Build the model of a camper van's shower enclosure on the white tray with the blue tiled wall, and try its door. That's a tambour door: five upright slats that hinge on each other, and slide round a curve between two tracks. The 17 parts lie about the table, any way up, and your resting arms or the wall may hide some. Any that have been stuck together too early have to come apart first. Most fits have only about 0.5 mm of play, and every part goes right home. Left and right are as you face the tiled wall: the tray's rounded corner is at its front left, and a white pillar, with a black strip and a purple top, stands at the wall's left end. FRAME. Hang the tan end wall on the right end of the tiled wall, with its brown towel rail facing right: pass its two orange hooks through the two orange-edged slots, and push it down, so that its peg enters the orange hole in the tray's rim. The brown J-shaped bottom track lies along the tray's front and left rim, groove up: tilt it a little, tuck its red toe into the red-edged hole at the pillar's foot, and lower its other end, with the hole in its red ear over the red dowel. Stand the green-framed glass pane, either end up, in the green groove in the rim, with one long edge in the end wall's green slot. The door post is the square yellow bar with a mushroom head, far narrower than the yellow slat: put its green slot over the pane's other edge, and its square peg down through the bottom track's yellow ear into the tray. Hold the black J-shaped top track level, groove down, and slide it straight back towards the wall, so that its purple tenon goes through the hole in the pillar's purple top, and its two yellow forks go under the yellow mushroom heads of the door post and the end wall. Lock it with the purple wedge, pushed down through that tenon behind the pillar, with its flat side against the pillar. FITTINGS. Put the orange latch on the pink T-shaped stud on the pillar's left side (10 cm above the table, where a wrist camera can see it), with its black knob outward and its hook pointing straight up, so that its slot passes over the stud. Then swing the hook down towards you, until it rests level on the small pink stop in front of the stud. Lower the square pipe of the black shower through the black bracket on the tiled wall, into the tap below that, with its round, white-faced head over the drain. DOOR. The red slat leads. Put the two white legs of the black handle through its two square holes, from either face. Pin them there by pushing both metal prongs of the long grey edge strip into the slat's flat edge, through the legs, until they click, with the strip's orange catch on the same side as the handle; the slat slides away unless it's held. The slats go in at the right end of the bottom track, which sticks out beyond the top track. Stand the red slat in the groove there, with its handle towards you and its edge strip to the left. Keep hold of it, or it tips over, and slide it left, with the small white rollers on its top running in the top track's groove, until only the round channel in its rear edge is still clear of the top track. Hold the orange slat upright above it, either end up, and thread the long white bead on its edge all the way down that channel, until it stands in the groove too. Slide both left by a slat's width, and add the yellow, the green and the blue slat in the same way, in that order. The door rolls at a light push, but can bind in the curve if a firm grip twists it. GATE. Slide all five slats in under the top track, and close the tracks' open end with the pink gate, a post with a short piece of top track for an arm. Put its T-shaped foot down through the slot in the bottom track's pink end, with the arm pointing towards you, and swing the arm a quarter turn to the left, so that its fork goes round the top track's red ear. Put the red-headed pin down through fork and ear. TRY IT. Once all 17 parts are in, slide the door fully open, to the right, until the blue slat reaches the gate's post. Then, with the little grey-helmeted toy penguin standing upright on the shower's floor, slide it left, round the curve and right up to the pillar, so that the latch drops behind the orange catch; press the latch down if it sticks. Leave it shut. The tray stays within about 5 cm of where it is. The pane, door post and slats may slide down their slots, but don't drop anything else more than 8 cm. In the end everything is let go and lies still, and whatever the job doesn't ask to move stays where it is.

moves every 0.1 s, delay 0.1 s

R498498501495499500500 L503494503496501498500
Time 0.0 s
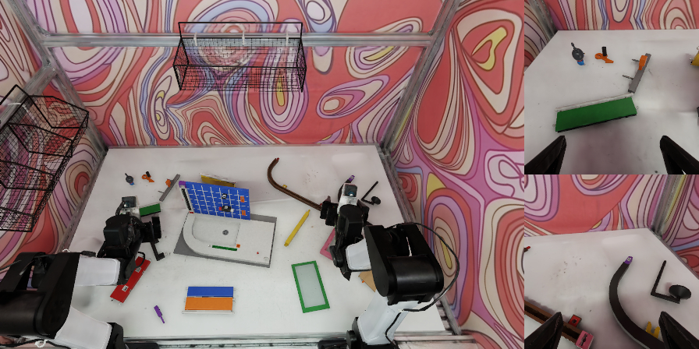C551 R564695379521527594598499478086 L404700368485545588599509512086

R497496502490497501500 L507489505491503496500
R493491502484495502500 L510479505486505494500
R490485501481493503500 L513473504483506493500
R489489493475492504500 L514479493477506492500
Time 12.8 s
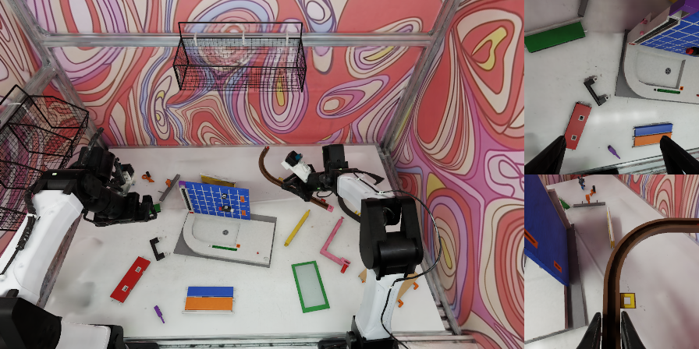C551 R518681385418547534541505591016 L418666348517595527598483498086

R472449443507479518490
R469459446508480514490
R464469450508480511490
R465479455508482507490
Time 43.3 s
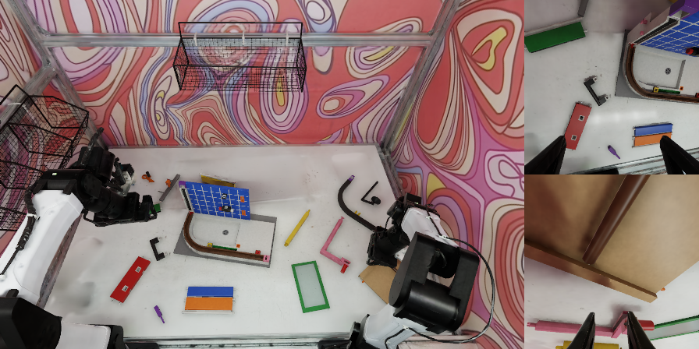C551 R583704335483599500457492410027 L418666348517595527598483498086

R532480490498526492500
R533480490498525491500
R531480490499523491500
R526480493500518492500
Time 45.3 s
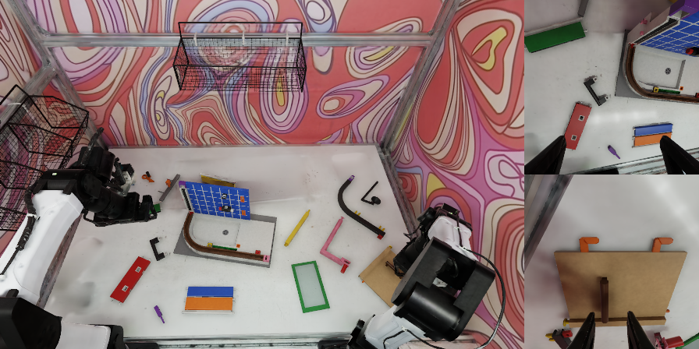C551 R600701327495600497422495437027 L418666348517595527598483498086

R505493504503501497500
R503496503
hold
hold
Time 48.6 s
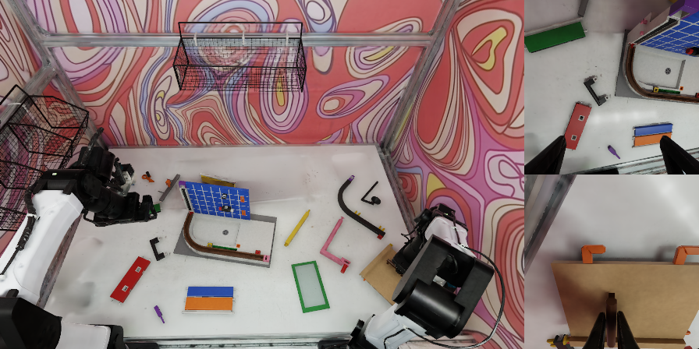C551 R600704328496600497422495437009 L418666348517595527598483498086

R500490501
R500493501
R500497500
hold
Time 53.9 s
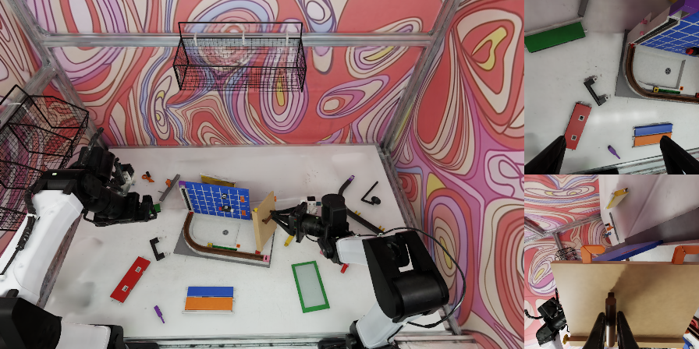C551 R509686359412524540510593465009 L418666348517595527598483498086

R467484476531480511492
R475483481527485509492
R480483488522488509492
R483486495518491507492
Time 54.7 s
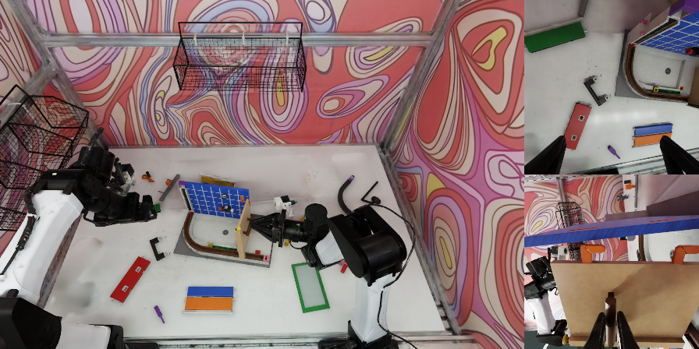C551 R495688355403508522505599487009 L418666348517595527598483498086

R492490501512497505492
R492491501511497505492
R492492502511497505492
R494492501511498504492
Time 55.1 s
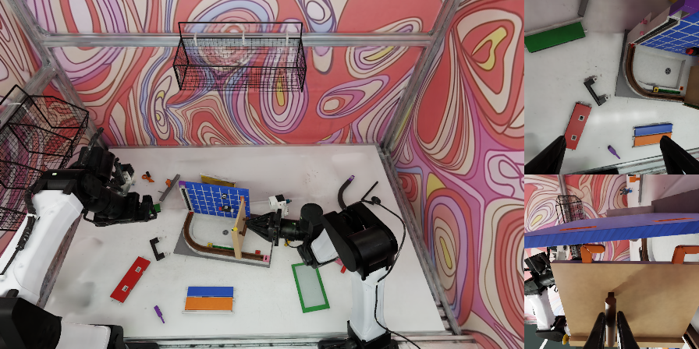C551 R492688356402506519504599488009 L418666348517595527598483498086

R497491501510499504492
R500491501510500504492
R500492501510501503492
R500491501510501503492
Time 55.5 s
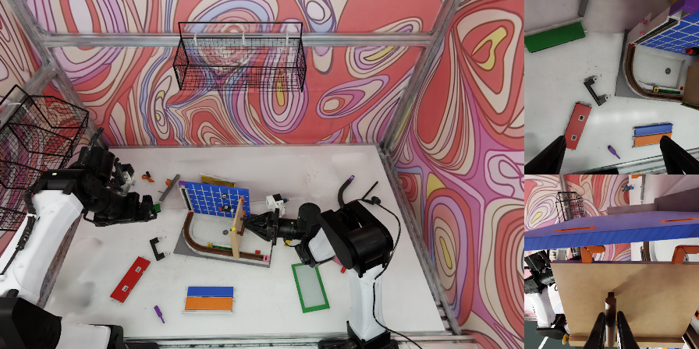C551 R491688356402505517503599489009 L418666348517595527598483498086

R501491501510501503492
R501492501509501503492
R501492501509501503492
R501492502508501502492
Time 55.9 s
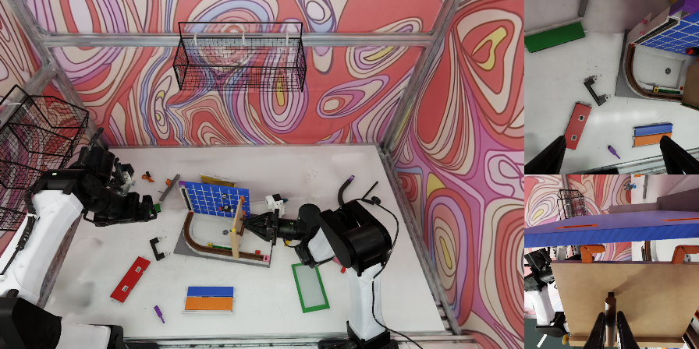C551 R491688355401503517502600492009 L418666348517595527598483498086

R502492502506502502492
R502493503505502501492
R501495502504502501492
R502496503503502501492
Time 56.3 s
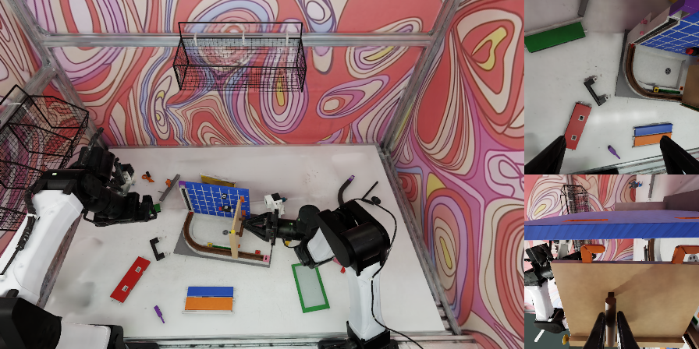C551 R490687355401502516501600495009 L418666348517595527598483498086

R502497503
R502498503
R502499503
R501499504
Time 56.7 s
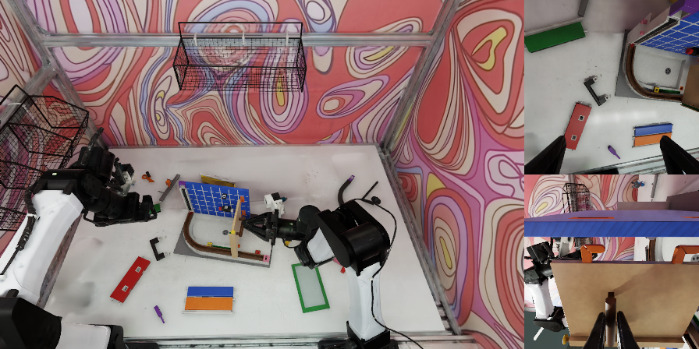C551 R490687355401501516500600497009 L418666348517595527598483498086

R501500504
R501500504
R501500504
R501500504
R501500504
R501500504
R503501506500503499492
R504502508500504498492
R505503509501505498492
R504502509501505498492
R504502509501505498492
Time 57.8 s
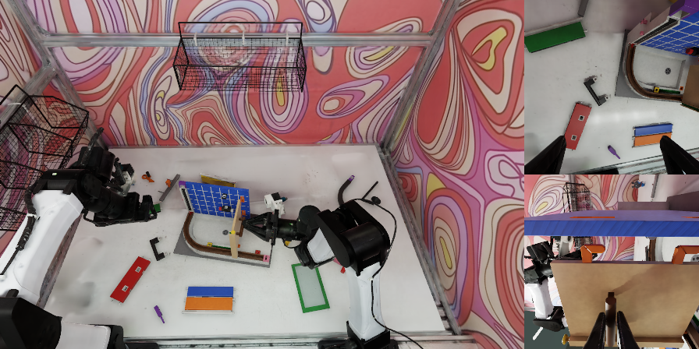C551 R490687355401501516501600497009 L418666348517595527598483498086

R504501509501505498492
R504501509501505499492
R504501509500505499492
R505500509500505499492
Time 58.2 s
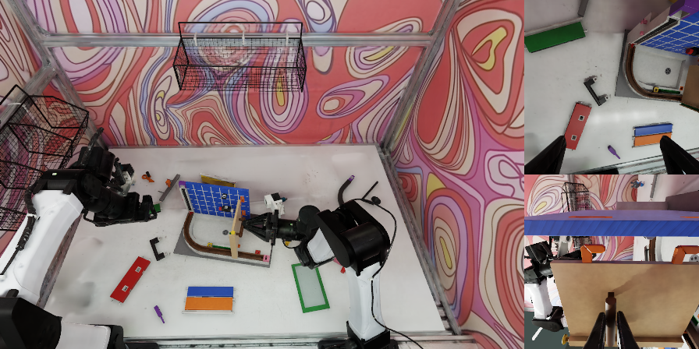C551 R490687355401502516501600497009 L418666348517595527598483498086

R504500509500504499492
R504499508501504499492
R504499508501504500492
R504498508501504500492
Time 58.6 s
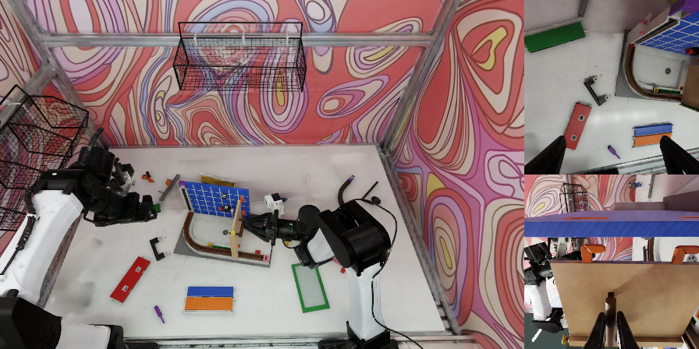C551 R490688355401503516502600496009 L418666348517595527598483498086

R504498508501504500492
R504498508501504500492
R504498508501504500492
R505498511502504500492
R505498514502504499492
R505497514502504499492
R505496514502504499492
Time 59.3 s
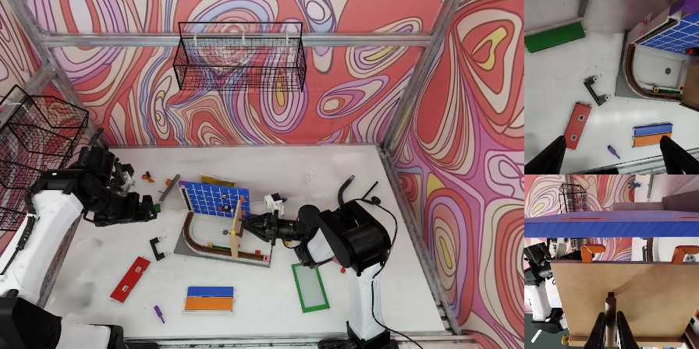C551 R490688355401503516503600495009 L418666348517595527598483498086

R506495514503504500492
R507495514503504500492
R508495514503504500492
R508495514503504500492
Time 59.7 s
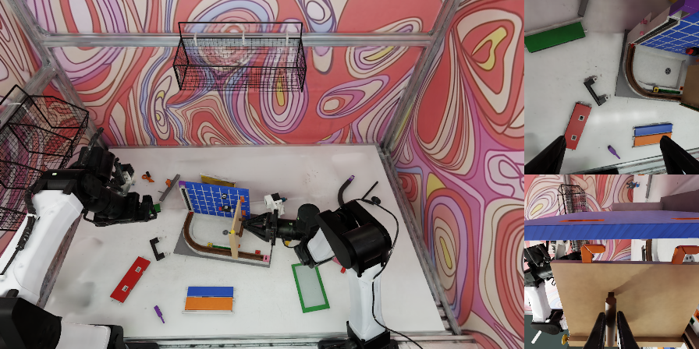C551 R490688355401504516503600495009 L418666348517595527598483498086

R508496515503504500492
R508496515504504500492
R506496515504504500492
R504495514504503500492
R506496517504504501492
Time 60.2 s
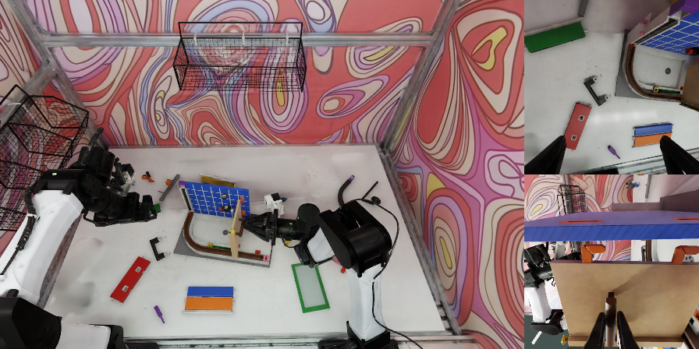C551 R490688355401504516503600495009 L418666348517595527598483498086

R507496519504504501492
R507496519504505501492
R507496519504505501492
R507495518504505501492
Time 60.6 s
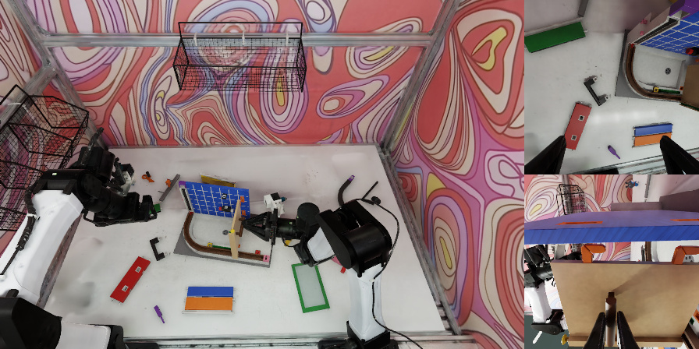C551 R490688356401505515504600494009 L418666348517595527598483498086

R507495518505505501492
R507495518505505501492
R507495518505505501492
R507495518505505501492
R507495518505505501492
R507495518505505501492
R507495518505505501492
R507495518505505501492
R507495518505505501492
R507495518505505501492
R507496516505505501492
R507497513505505501492
R504498510505505501492
R502499506505505501492
R501501503506505500492
R500502501506505500492
R500502501505504500492
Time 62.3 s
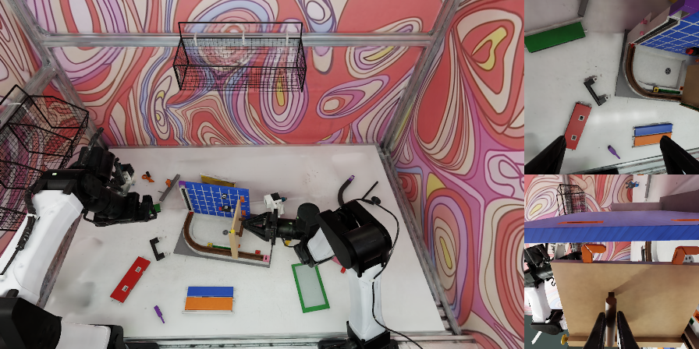C551 R490688355401504516503600496009 L418666348517595527598483498086

R499502502503504500492
R499502502502504500492
R502499506502504500492
R505496509502504500492
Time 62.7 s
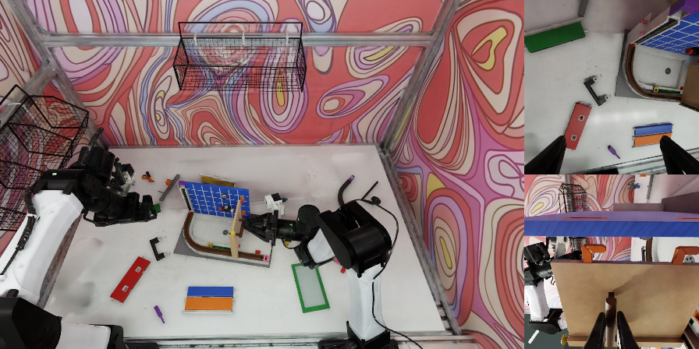C551 R490688355401503517503600498009 L418666348517595527598483498086

R505496509502504500492
R504496509502504500492
R504496509502504500492
R504496509502504500492
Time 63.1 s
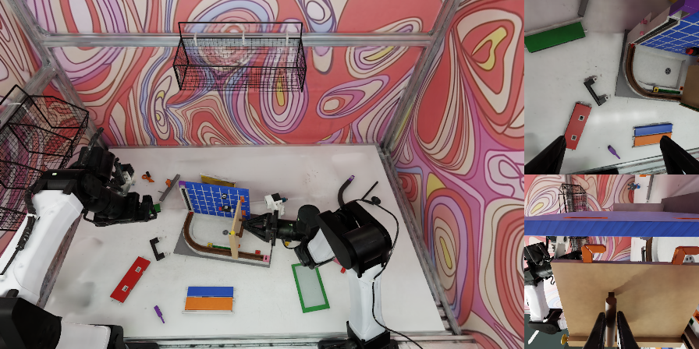C551 R490688355402504517503600498009 L418666348517595527598483498086

R504496509502504500492
R504496509502504500492
R504496509502504500492
R504496509502504500492
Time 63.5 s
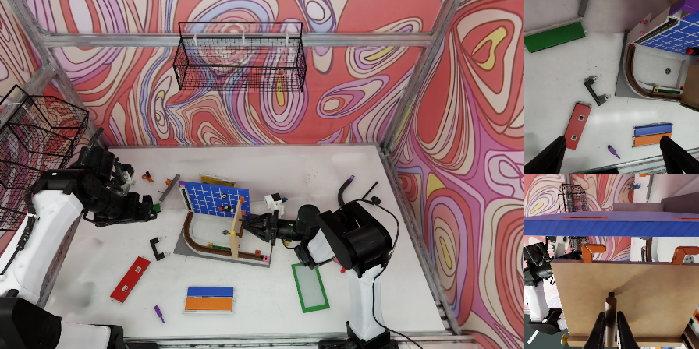C551 R490688355402504517504600498009 L418666348517595527598483498086

R504496509502504500492
R504496509502504500492
R504496509502504500492
R504496509502504500492
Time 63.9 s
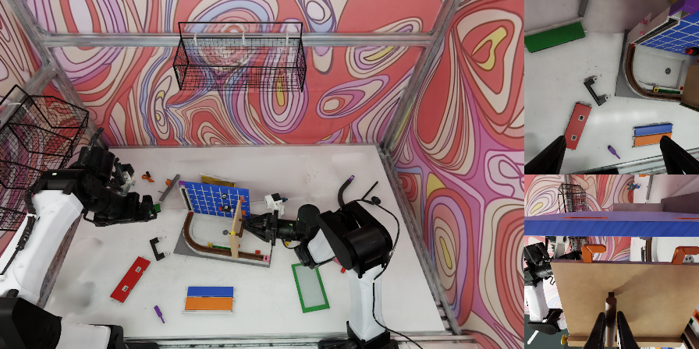C551 R490688355402504517504600498009 L418666348517595527598483498086

R504496509502504500492
R505495511503505501492
R506494514503506501492
R506493515504506501492
R506493515504506501492
R506493515504506501492
R506493515504506501492
R506493515504506501492
R506493515504506501492
R506493515504506501492
R506493515504506501492
R506493515504506501492
R506493515504506501492
R506493515504506501492
R506493515504506501492
R506493515504506501492
R506493515504506501492
R506493515504506501492
R507493515504506501492
R507493515504506501492
R507493515504506501492
R507493515504506501492
R506493515504506501492
R506493515504506501492
R507493515504506501492
R507493515504506501492
R507493515504506501492
R507493515504506501492
R507493515504506501492
R507493515504506501492
R506493515504506501492
R507493515504506501492
R507493518504506501492
R507493520504506501492
R508493521504506501492
R508493521504506501492
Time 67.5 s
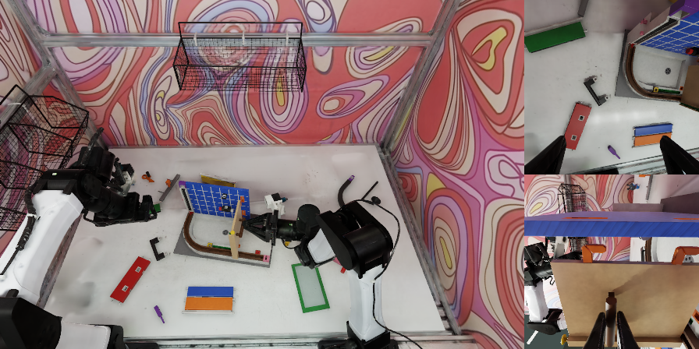C551 R490688355402504517504600497009 L418666348517595527598483498086

R509492521504506501492
R510492520505507501492
R509491520505507501492
R507490519505506501492
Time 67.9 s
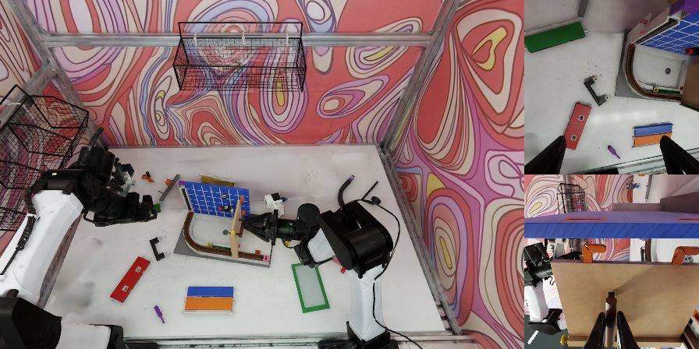C551 R490688355401505516504600497009 L418666348517595527598483498086

R507490519505506501492
R506491520505506501492
R507492521505507501492
R508492522505507501492
R509493522505507501492
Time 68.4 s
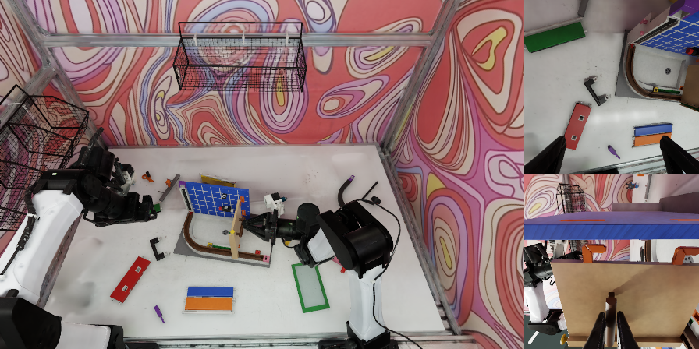C551 R490688355401505516504600496009 L418666348517595527598483498086

R511493522505507501492
R511492522505507501492
R512491522506507501492
R511490521506507501492
R509489520506507501492
R508491522506507501492
R507492524506507501492
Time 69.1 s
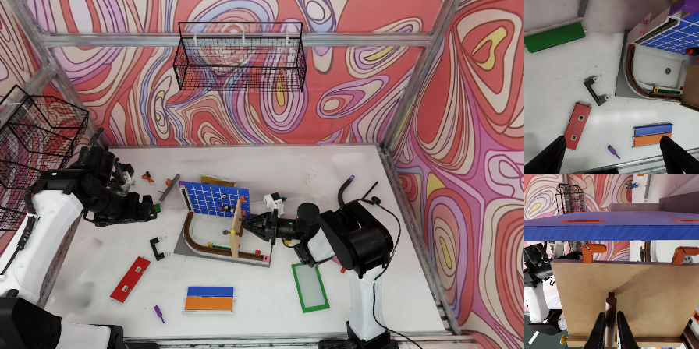C551 R490688355401505516505600496009 L418666348517595527598483498086

R507492524506507501492
R508492524506507501492
R508492524506507502492
R508492523507507502492
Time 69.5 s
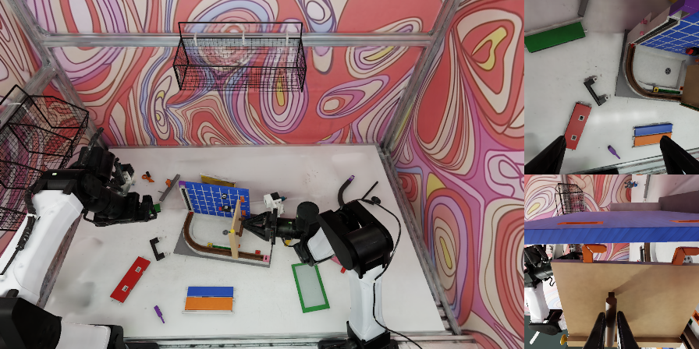C551 R490688356401506515505600495009 L418666348517595527598483498086

R508491523507507502492
R508491523507507502492
R508491523507507502492
R508492523507507502492
R508491523507507502492
R508491523507507502492
R508491523507507502492
R508491523507507502492
R508491523507508502492
R500500500500500500492
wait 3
R502498498503503501492
R503495494506505501492
R502495495506505501492
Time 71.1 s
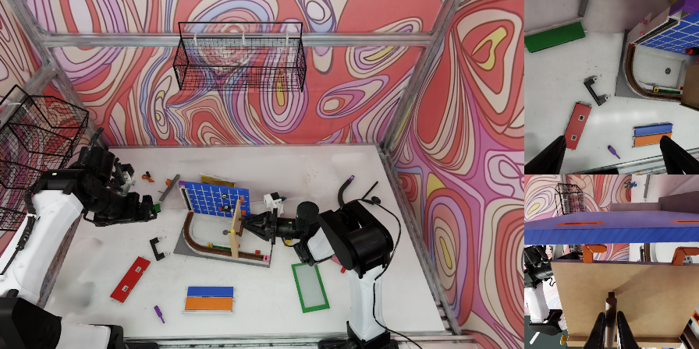C551 R490688355402505517505600496009 L418666348517595527598483498086

R501496497505503501492
R500496498503501501492
R500497499
R500497499
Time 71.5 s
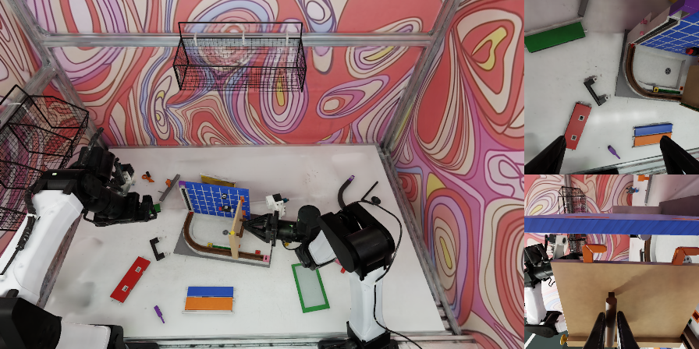C551 R490688354402505520505600498009 L418666348517595527598483498086

R500497499
R500497499
R500497499
R499497500
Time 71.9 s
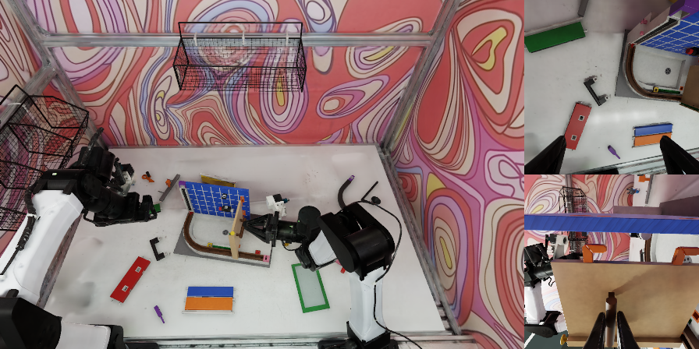C551 R491688354402504520504600499009 L418666348517595527598483498086

R499497500
R499497500
R499497500
R499498500
R500494500
R500490500
R501489503
R502489505
